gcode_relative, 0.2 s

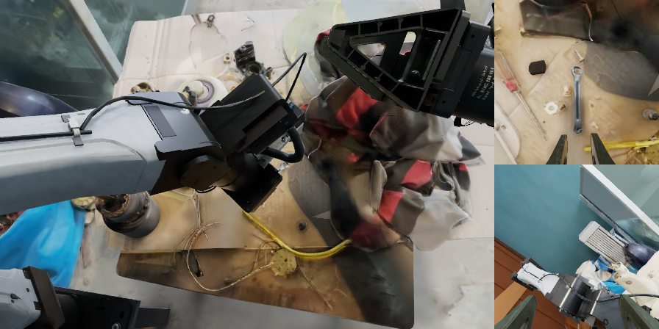R 267 -28 327, 15 98 14, 61 3 -79, 80. L 240 51 56, 25 -21 -95, -60 -80 2, 24. Camera 53 -3 559, 38 13 -92, 16 -98 -8

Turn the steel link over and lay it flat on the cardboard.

T1 G91 G1 X-0.6 Y0.0 Z0.4 A0.0 B0.0 C0.0 S80.5
T2 G91 G1 X-1.7 Y1.2 Z-12.0 A0.0 B0.1 C0.0 S25.0
